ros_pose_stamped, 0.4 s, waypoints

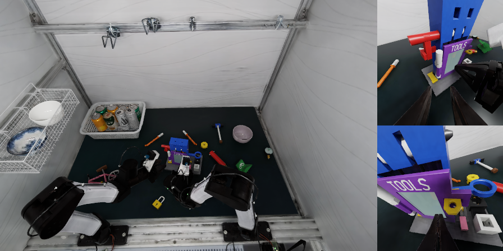R 295 -27 66, 96 1 -27, -5 -97 -24, 0. L 283 70 97, 62 -70 -35, -74 -68 4, 33. Camera -138 -58 879, 65 -1 -76, -2 -100 -1
right_pose: {position: {x: 0.2948, y: -0.0273, z: 0.0665}, orientation: {x: -0.793, y: 0.093, z: -0.597, w: 0.079}}
right_gripper: {position: 0.0000}
left_pose: {position: {x: 0.2830, y: 0.0705, z: 0.0969}, orientation: {x: 0.756, y: -0.321, z: 0.516, w: 0.244}}
left_gripper: {position: 0.0327}

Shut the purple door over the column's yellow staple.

right_pose: {position: {x: 0.2963, y: -0.0308, z: 0.0716}, orientation: {x: -0.789, y: 0.098, z: -0.602, w: 0.081}}
left_pose: {position: {x: 0.2328, y: 0.0859, z: 0.0864}, orientation: {x: 0.870, y: -0.331, z: 0.334, w: 0.150}}
left_gripper: {position: 0.0492}
